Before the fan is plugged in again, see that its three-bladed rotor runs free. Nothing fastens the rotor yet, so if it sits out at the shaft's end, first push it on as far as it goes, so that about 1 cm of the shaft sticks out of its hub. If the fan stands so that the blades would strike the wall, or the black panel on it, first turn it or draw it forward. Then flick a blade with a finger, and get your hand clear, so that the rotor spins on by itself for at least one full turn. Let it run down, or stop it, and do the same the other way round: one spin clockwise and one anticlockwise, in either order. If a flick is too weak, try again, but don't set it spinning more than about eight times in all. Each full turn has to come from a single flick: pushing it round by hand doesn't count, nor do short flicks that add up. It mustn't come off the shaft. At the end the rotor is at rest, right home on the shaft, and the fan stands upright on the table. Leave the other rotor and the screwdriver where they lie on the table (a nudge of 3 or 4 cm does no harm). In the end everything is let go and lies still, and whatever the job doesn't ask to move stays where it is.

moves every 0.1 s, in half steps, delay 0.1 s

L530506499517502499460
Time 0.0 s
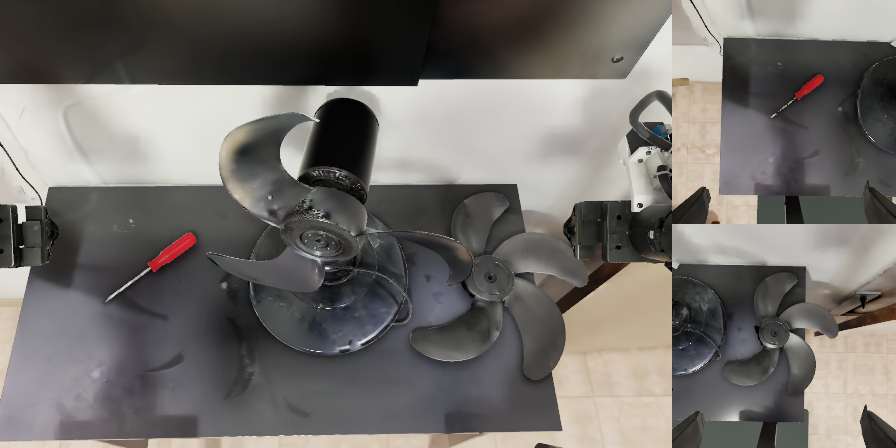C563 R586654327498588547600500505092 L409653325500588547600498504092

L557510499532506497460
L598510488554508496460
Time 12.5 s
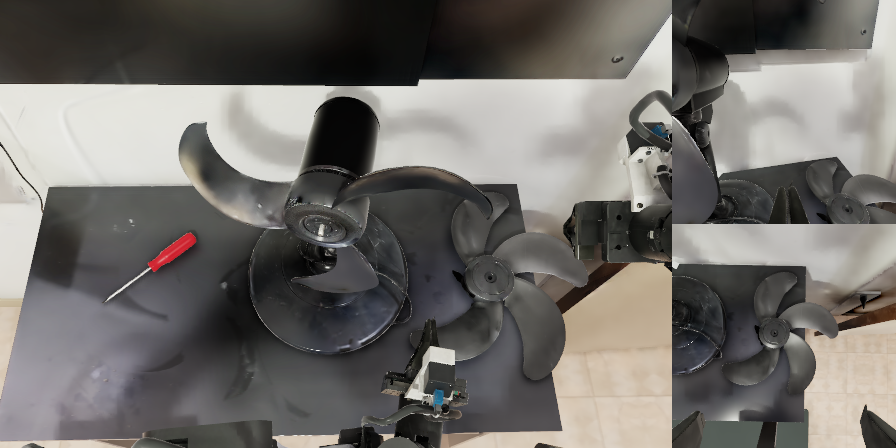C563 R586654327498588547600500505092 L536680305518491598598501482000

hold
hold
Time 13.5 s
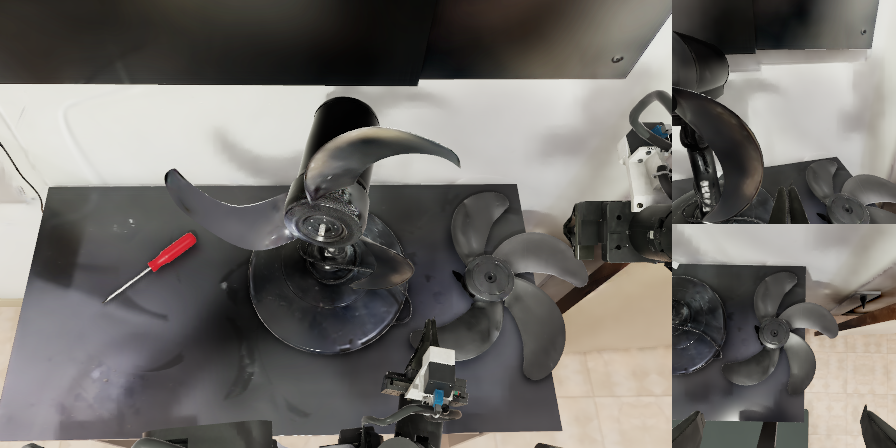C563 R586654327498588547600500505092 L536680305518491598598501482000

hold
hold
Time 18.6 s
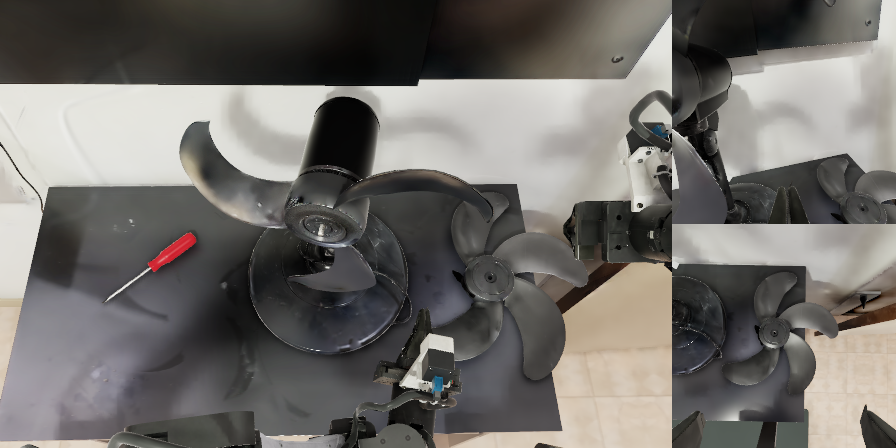C563 R586654327498588547600500505092 L532674311518493598598508483000

L487436603500506485500
L502464609501506490500
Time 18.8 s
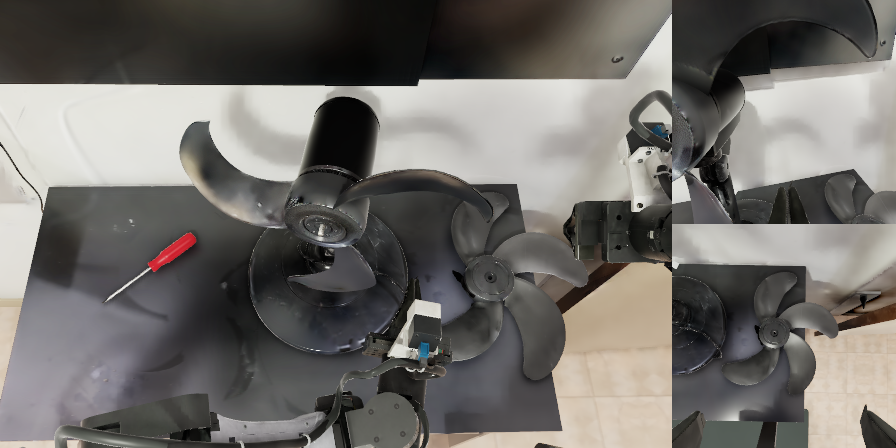C563 R586654327498588547600500505092 L529669320516493598599507484000

L507460605502508488500
L431370588502510488500
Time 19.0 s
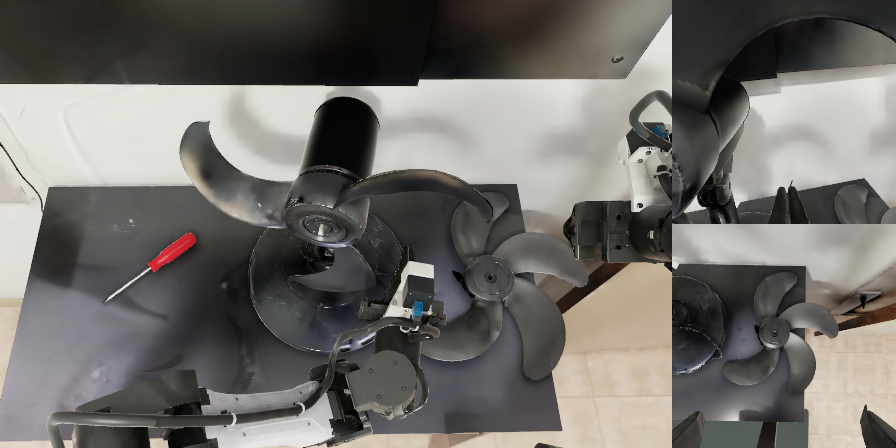C563 R586654327498588547600500505092 L528667328516493599599505485000

L353288578500510492500
L283194533504508480500
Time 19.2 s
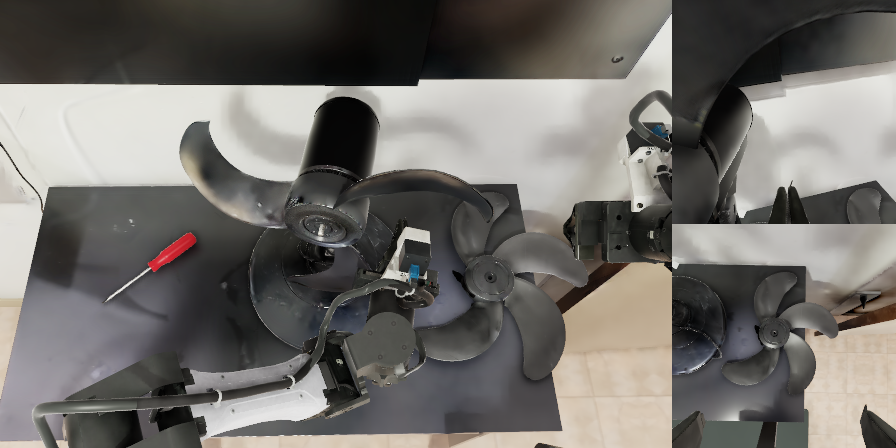C563 R586654327498588547600500505092 L524664337517498599598512484000

L255144487513508466500
L297222438514500467500
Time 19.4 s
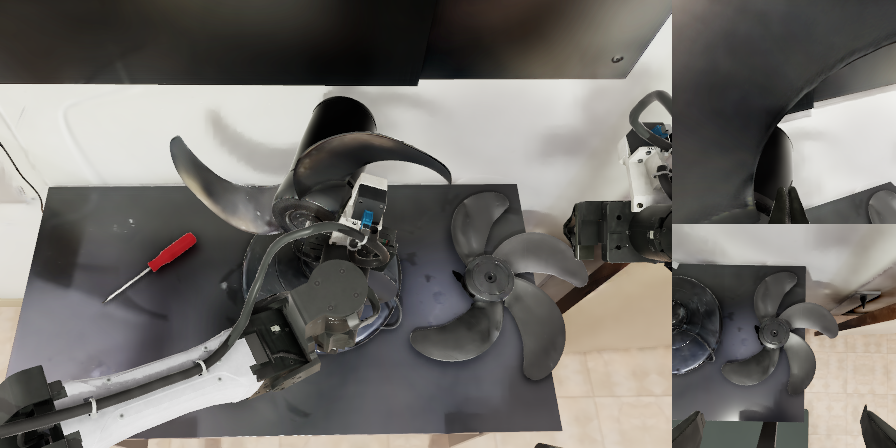C563 R586654327498588547600500505092 L499634342517500599598511483000

L386330387514508475500
L464446393504510493500
